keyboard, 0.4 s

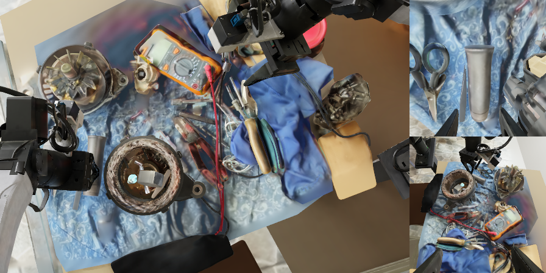R 49 759 245, -63 73 -29, -41 1 91, 76. L -218 979 101, 27 96 5, 96 -26 -9, 45. Camera 1036, 0 99 17, 100 0 0

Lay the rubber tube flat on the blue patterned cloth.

R> x1 L> d5 f16 s6 i2 x4
